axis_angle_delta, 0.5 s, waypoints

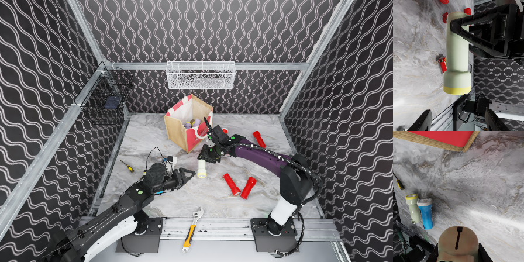R 288 22 149, 13 55 -82, -1 -83 -56, 35. L 179 79 177, 41 -82 -40, 2 -43 90, 59. Camera -130 48 891, 63 0 -78, 1 -100 0

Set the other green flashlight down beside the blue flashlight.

right gripper: 0.0
left position: 2.4 -4.1 -2.7; rotation: 0.40 -0.59 -0.70 2.0; gripper: 6.0
